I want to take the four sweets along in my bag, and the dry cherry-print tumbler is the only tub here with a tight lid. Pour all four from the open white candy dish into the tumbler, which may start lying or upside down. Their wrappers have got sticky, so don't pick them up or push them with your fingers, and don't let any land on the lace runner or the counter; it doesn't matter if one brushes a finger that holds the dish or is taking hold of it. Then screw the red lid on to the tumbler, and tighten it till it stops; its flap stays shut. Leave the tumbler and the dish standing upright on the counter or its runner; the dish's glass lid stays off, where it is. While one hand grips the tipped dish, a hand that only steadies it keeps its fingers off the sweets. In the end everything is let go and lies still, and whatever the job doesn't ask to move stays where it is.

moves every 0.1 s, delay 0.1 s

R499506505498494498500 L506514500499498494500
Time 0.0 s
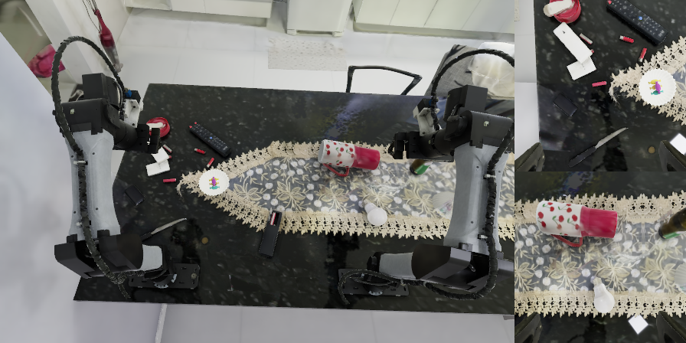C558 R601655366501588547600502495093 L426657368505588547600497495093

R498512511496489495500 L512528501498497487500
R498515513496487495500 L514531501498496485500
R498518516496484493500 L516529503500495482490
R497518516496482493500 L518527505502494481490
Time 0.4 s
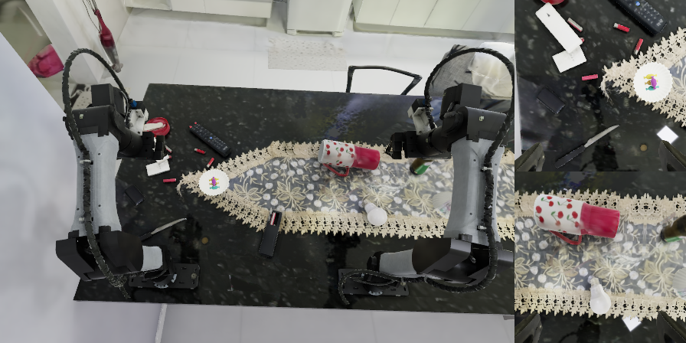C558 R602658369500590544600499502093 L429667367512590542599488498091

R496517514496483493500 L517523504503494482494
R497519515495482493500 L519525505502494481484
R497520516495480493500 L519527507502494480484
R497518514495482494500 L517523506502495482492
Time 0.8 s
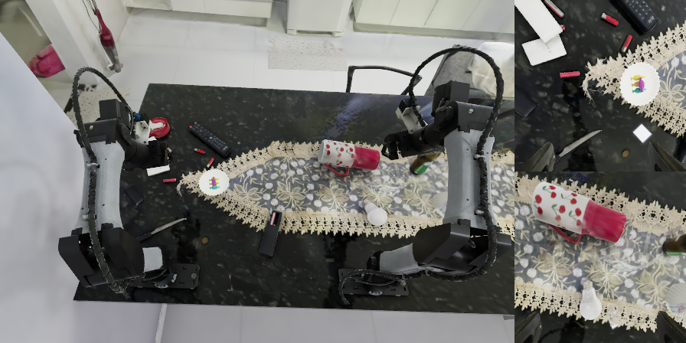C558 R601663374498592540598494518093 L433678367524588540596472505073

R496519515495481494500 L518525506501494480483
R496518515495480493500 L519525507501494479484
R496514513497482494500 L518522506501494481492
R497514515496481494500 L518524506500494480475
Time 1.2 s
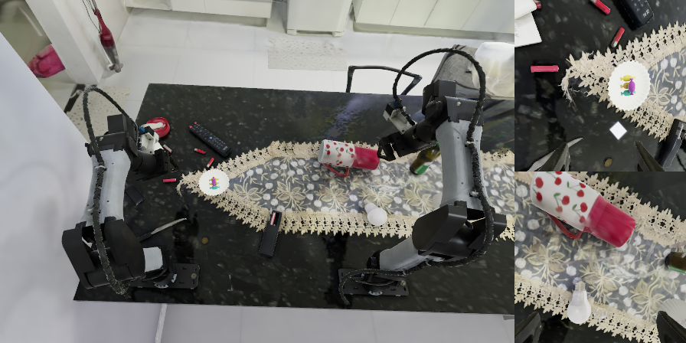C558 R600670378496594533593491536093 L438689367537585538589456512053

R497514516497480494500 L519526508499494479475
R496512515497482495500 L517524506499495481487
R496515515496481495500 L518527506497495480500
R496516516496480495500 L518528507498495479500
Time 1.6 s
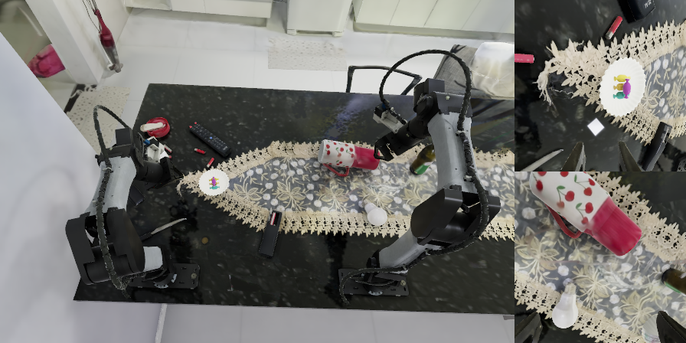C558 R600675383495596528585489551093 L443699367548580537580443520028

R496513514497482495500 L516524507498495481500
R496516514496481496500 L517527506497495480500
R495516514495479496500 L518526508498495479500
R496513513496482496500 L517523506498496481500
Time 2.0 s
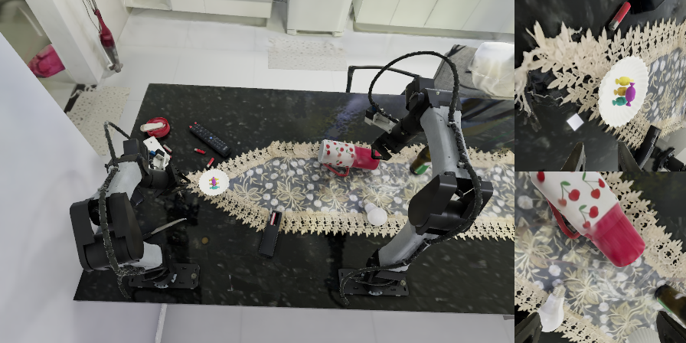C558 R599680388495597524575488565093 L447709367559573535568432527028

R495517513494480496500 L512511505499497486500
R495519514493477496500 L507498506502498491500
R494523517492474496500 L504493505503499494500
R494526516491473496500 L504495502501500495500
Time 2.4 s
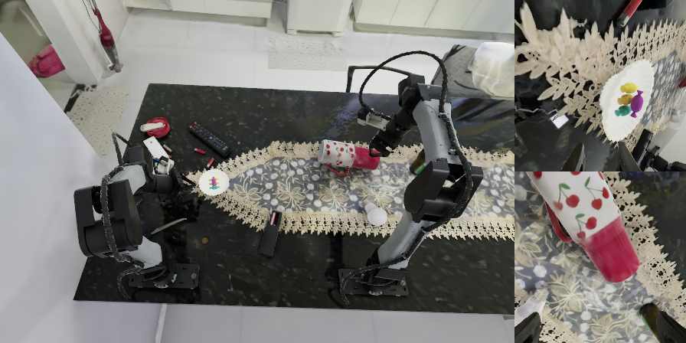C558 R598685395494598520561488579093 L450715368564568536560426531028

R494526511490474497500 L504496499500500495500
R494521508491476497500 L504497499499500495500
R495517504492479498500 L503497498499500496500
R495511498493485499500 L502499498
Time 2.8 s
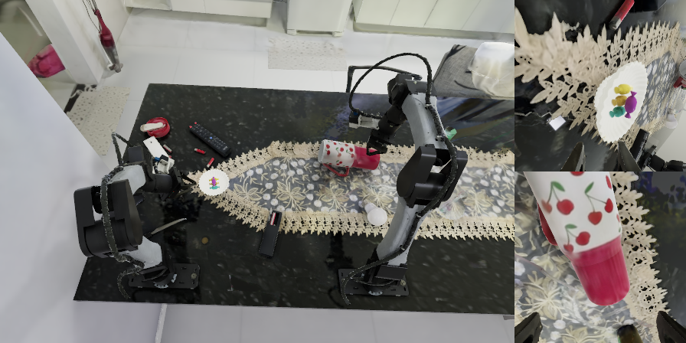C558 R598693402494599513541490591093 L451714369566565536558424530028

R495510496493487499500 L501499498
R496510496492489499500
R496511497492489500500
R496512496492490500500
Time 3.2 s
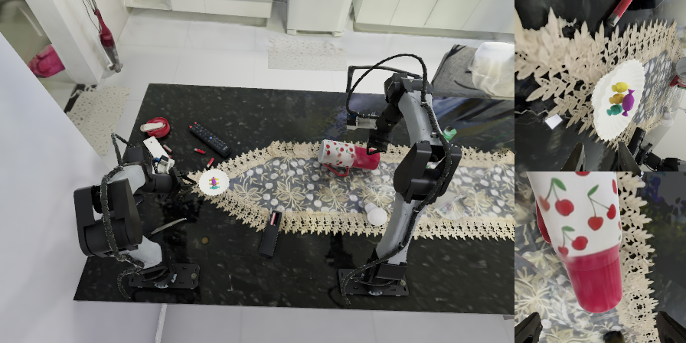C558 R597695404494599511530491595093 L451714368568564536557423531028

R495512494492490500500
R495510494492490500500
R495509495492491500500
R496508493493493500500
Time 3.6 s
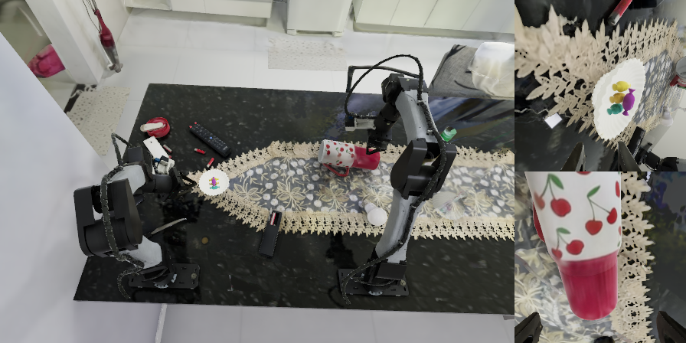C558 R597697406493599509522493597093 L451714368568564536557423531028

R496507490493495500500
R496505488493497500500
R496505488493498500500
R496505488493498500500
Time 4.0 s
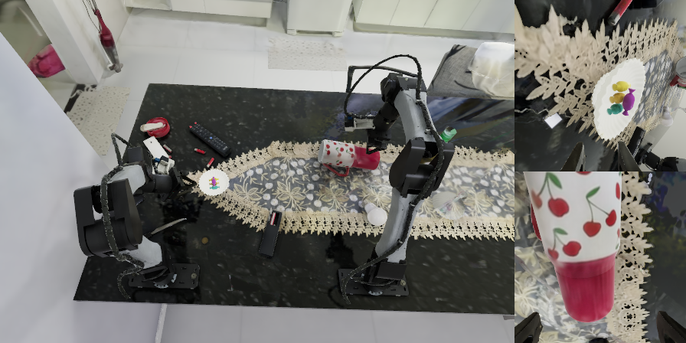C558 R597698407494599508519493598093 L451714368568564536557423531028

R496505489493498500500
R497505491494498500500
R498504494496499500500
R500502496
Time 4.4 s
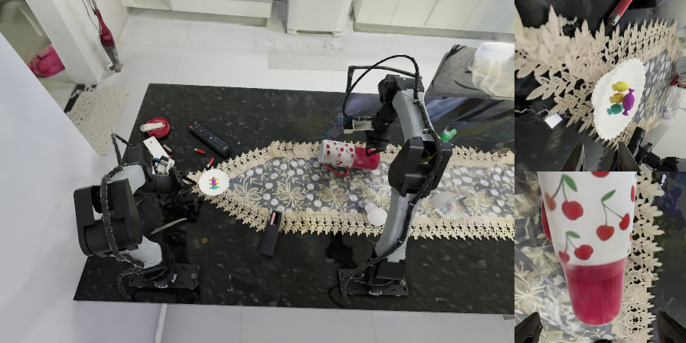C558 R596699404493600503518498598093 L451714368568564536557423531028

R500500499
hold
hold
hold
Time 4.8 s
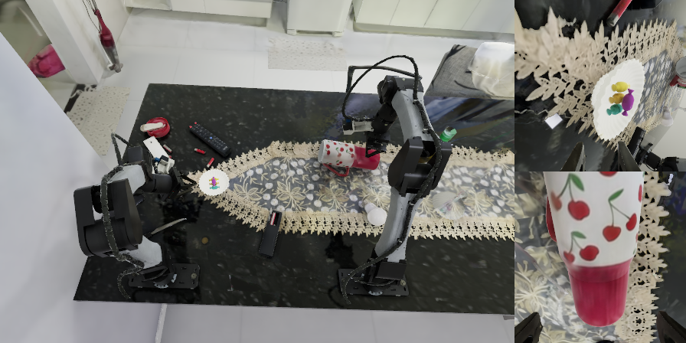C558 R596699404493600502517500598093 L451713368568564536557423530028

hold
R497514500501499500500 L503507503
R495527499501498500500 L506512506
R494529499 L507513506
R496521506505498500500 L509513505
R498512512508499500500 L510513503
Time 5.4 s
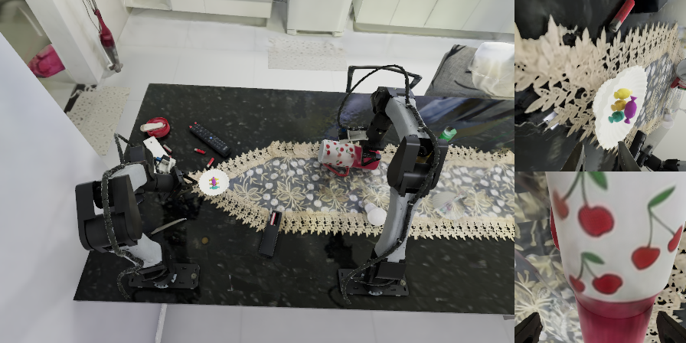C558 R594709400493600495516506599093 L452715370568564536557423530028

R499511510507500500500 L510514502
R499509508506500500500 L509513501
R499505507506500500500 L507511500
R499503506505500500500 L506509500
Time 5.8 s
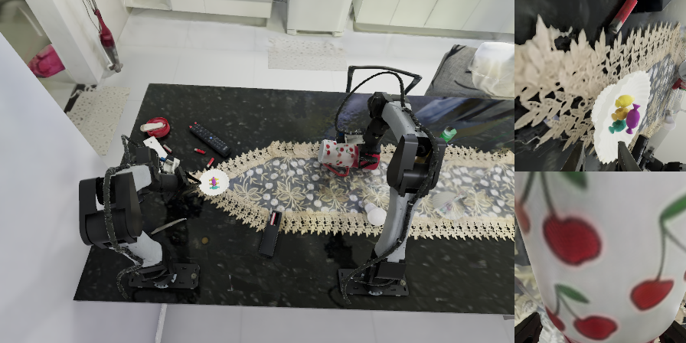C558 R594715402493600497515504599093 L454718372568564536557423530028

R499503505505500500500 L505509500
R499503505505500500500 L506510499
R499504504504500500500 L506510498
R498502504504500500500 L506510497
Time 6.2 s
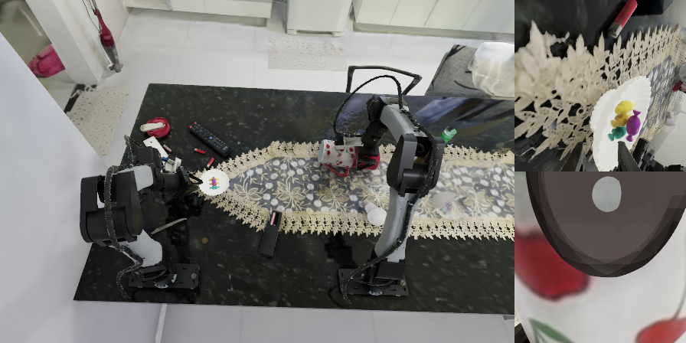C558 R594718402493600498515503599093 L455719373568564537557423529028

R499502504504500500500 L506509497
R499501502503500500500 L505508497
L504508496
R501498501 L503507496
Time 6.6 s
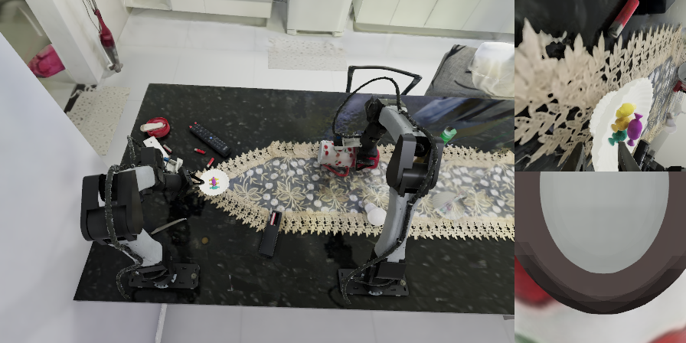C558 R593719403493600500515501599093 L456720373568564537557423529028

R501498501 L503507495
R501498501 L503507495
R501497501 L503507495
R501498500 L502505496
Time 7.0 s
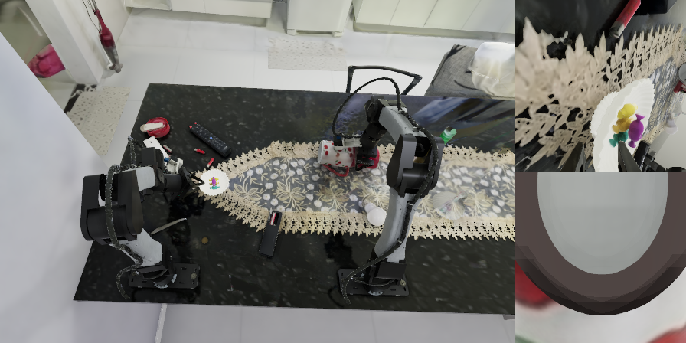C558 R593719403493600501515500599093 L456720373567564537557423530028

R501498500 L501503498
R501498500
R501498500
R501498500
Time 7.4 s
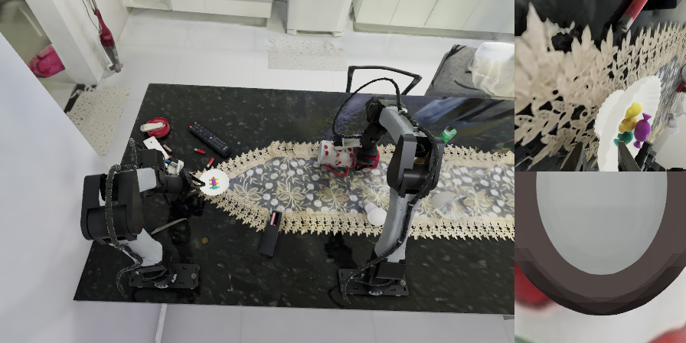C558 R593719403493600502515500599093 L457721372567565536557424531028

R501498500
R501498500
R500498500500501500460 L500500500500500500472
R500498500500501500460 L500500500500500500472
R500498499500500500460 L500500500500500500490
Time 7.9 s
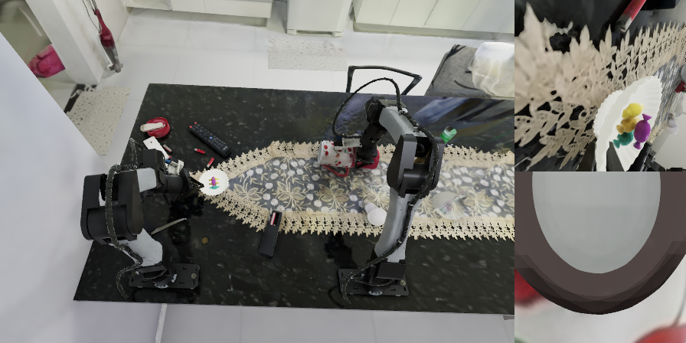C558 R593719403493600502515499599076 L457722372567565536557424531010

R500498500500500500460 L501498500500500499493
R500498500500500500460 L501498500500500499493
L501498500500500499493
R500495500 L501497500
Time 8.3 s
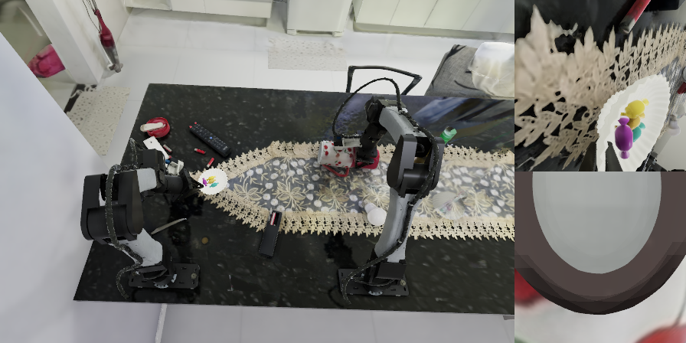C558 R593719403493600502515499599077 L456722372566565536557424531009

R500491500 L501494500
R500485500 L501489500
R500479500 L501483500
R499470503 L500474501
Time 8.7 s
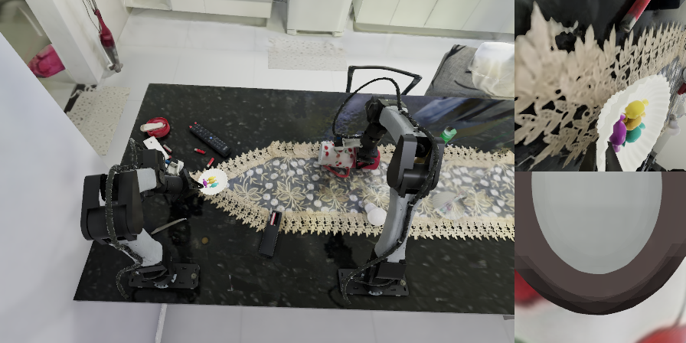C558 R594718402494600500515501599077 L457722371567566536557425532009

R498464504 L500466505
R497470504502500502490 L499468508505500500493
R497480501 L500476508505501500493
R497488499 L500485506503501500493
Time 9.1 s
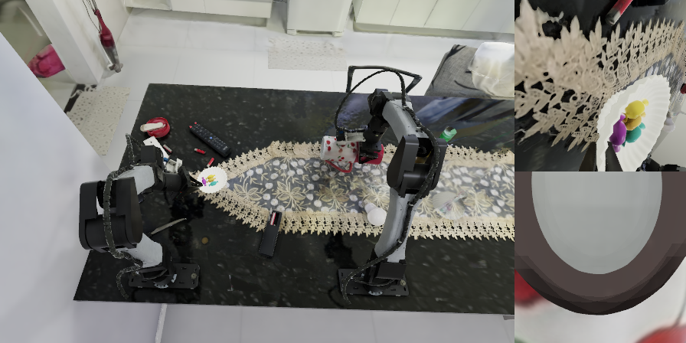C558 R594712403495600501515500599077 L457716370566566535557425534009

R497491500 L500488506503501500493
R497491503502500502490 L500488508505501500493
R497491504503500502490 L500488510506501500493
R497491505503500502490 L500489509506501500493
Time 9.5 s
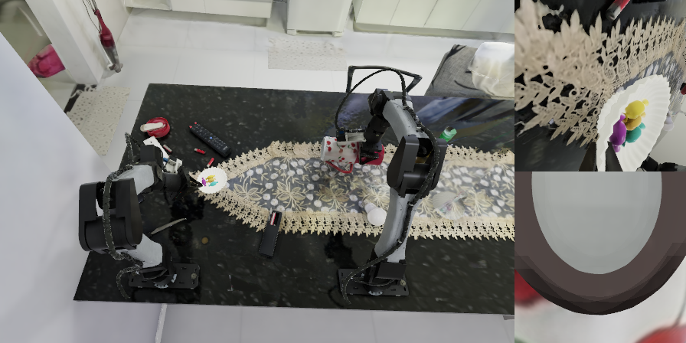C558 R594711402495600499515502599077 L457716370566567534557426535009

R497493504503500502490 L500490507505501500493
R497494503502500502490 L500493504504501499493
R497496501 L501496503
R498497501 L501498501
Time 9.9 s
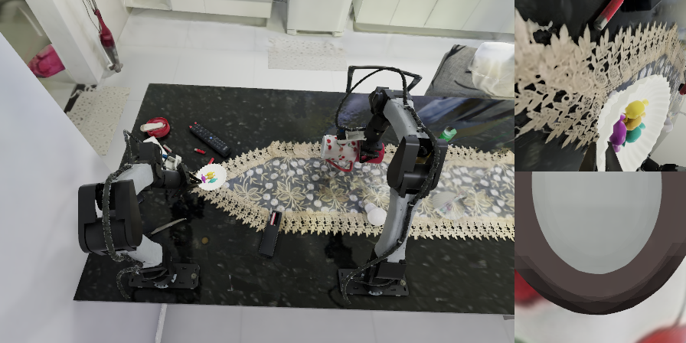C558 R594710403494600500515500599077 L456714372566566536558425532009

R499498501 L501498501
hold
hold
hold
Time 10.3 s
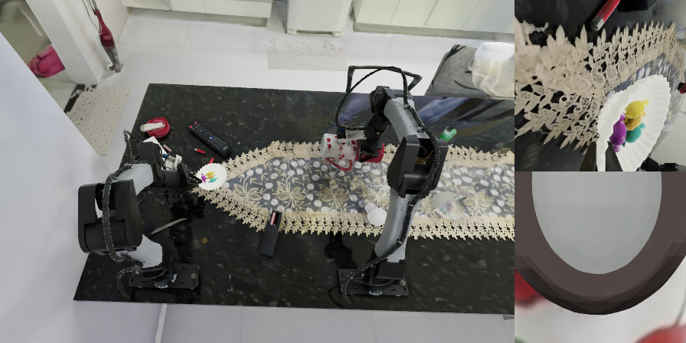C558 R594709403493600501515500599077 L457713372567565536557424531009

hold
hold
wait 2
R486497495506503502490 L497492503499498501493
R472494489511507504490 L493483507499496502493
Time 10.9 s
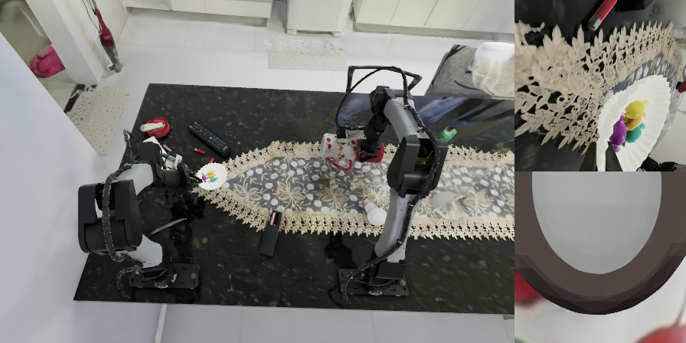C558 R593709403493600502515499599077 L457713372567565536557424531009

R469494489512507504490 L493480508499496502493
R461493494515508507490 L491477508498495502493
R459497500517509509490 L490479505496494503493
R466503501515510508490 L490484503494494503493
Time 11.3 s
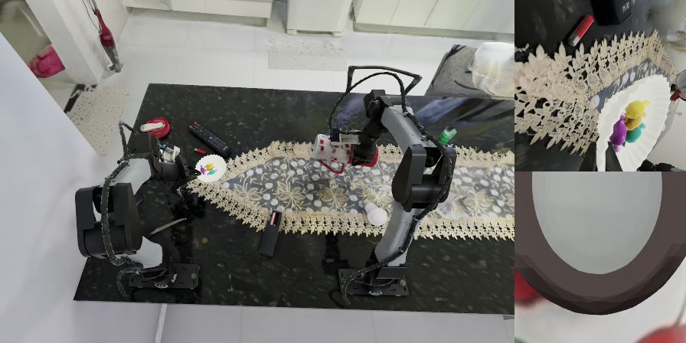C558 R584704397490599512520490598077 L456705376567563539557423528009

R464501500515510510490 L489483503494493503493
R460499503517510512490 L489482504494492504493
R464498505516509512490 L489484503494492504493
R460496505516508514490 L490481504495492504493
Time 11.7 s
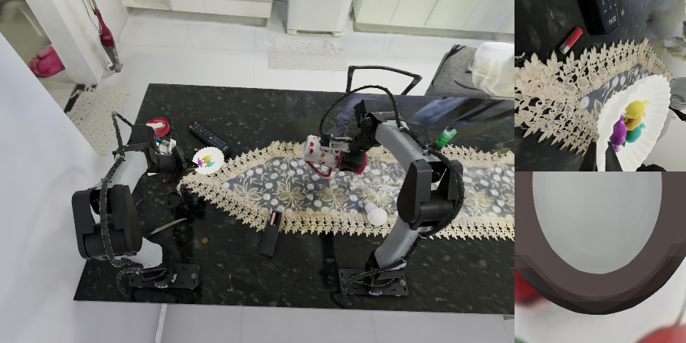C558 R573704391485596523528481594077 L455698379565564541556423531009

R457495506517508516490 L491480504495492504493
R462497507515507515490 L491483504495493504493
R458495505515506518490 L493481504495493505493
R455492507516506520490 L494479504495492505493
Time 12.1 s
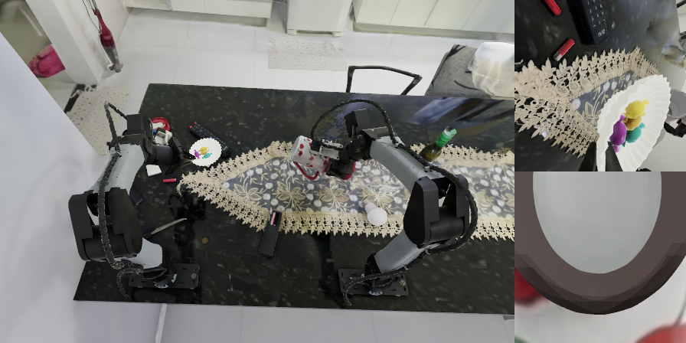C558 R562703387476591534535475591077 L453691381562565543556424534009

R460493509515506518490 L495483503495492504493
R456490508514505520490 L498481504495493504493
R453488509515505523490 L499479504495492505493
R459489510514504521490 L499482504496493505493
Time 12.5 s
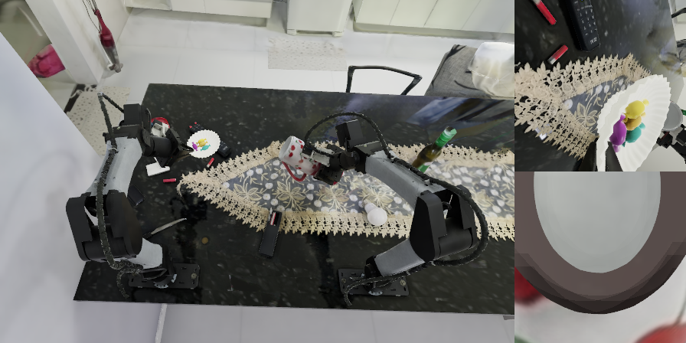C558 R552703383466584542541474587077 L453683384559567545556426537009

R455487508513503523490 L501482504496492505493
R452484509514503525490 L502482503495491505493
R458484511513502523490 L501484503495492505493
R454482508513501525490 L504481504496492505493
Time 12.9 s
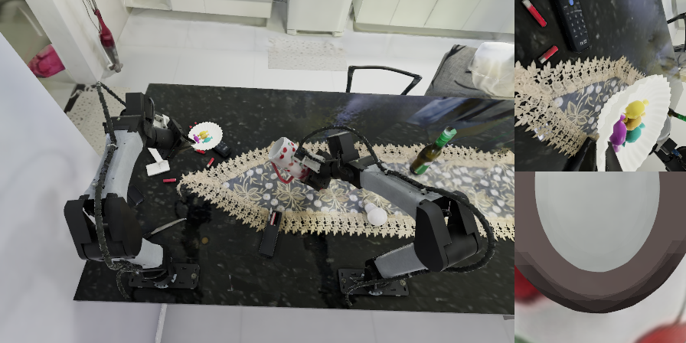C558 R541704380454576546547477585077 L456675385556568546556427540009

R451480509513501527490 L505482504496491505493
R457480509513501524490 L504488503496491505493
R454479507511499526490 L506488504496490505493
R451479507511499529490 L507486504495489505493
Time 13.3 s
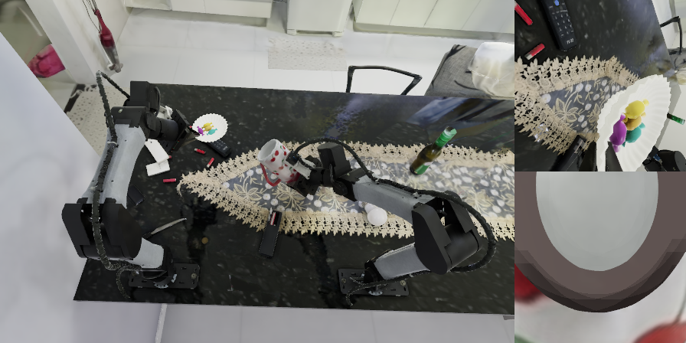C558 R531704377443567548550482585077 L460668386554569548556428541009

R458481509510500525490 L504488505496490505493
R455486504508498526490 L508487505497490505493
R453485503507498528490 L510492503496489506493
R460484505508499525490 L507497503496490506493
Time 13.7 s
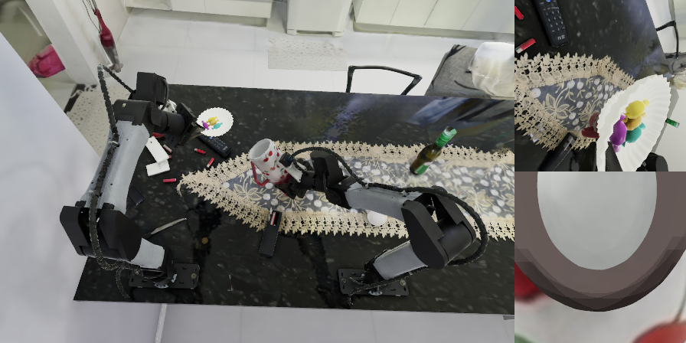C558 R520704375432556547551490585077 L465661385551571549555429544009

R460483503508498526490 L508498501497490506493
R462479504508498526490 L506501501497488506493
R462479504508498526490 L506501500498488506493
R471479504508498522490 L503499502500490505493
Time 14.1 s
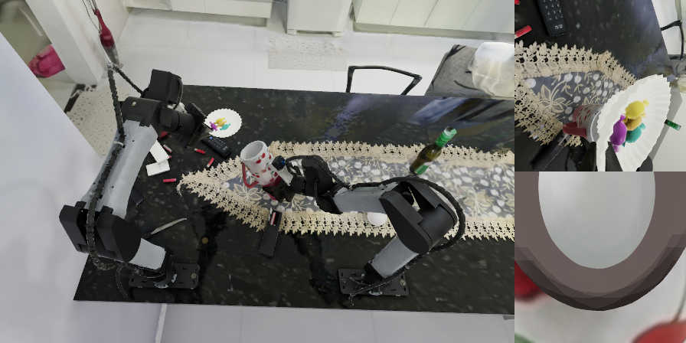C558 R510707373423546545550499587077 L472660383548574548556432548009

R475479503508498521490 L498499503501490505493
R478479504508499520490 L495499503502491505493
R479481502508499518490 L496499502503492505493
R481483501508498517490 L497499500503493504493
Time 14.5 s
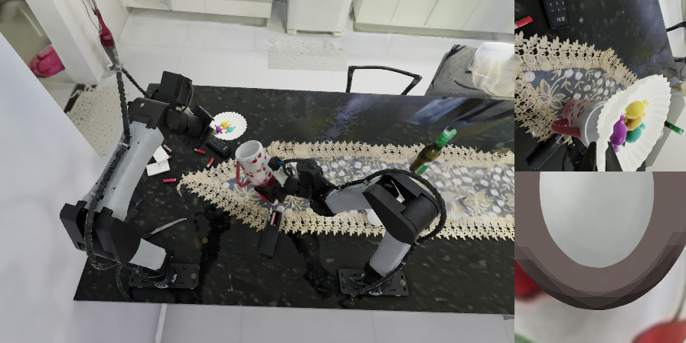C558 R504707373418537543548506588077 L475661381546575547555434551009

R483481502508499516490 L496501501503493504493
R484481503508499516490 L495503502503493504493
R484481502508499515490 L496505503502493504493
R484480502508499516490 L497505504503493504493
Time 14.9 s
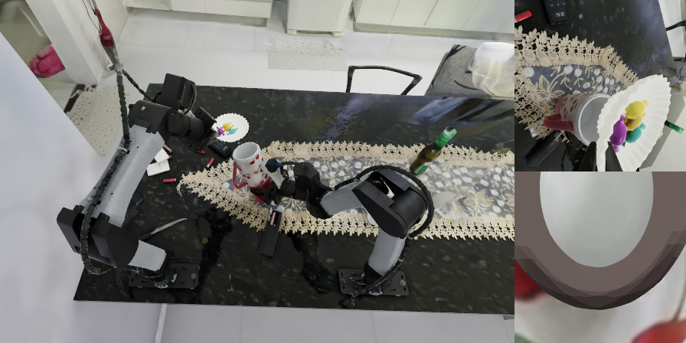C558 R501708372415533540546510588077 L476660379545575548555434552009

R486479503509500515490 L496503506503493504493
R489479504509500513490 L494502507504493504493
R491479505509501511490 L492500509504493504493
R493479505509501511490 L492500509504494504493
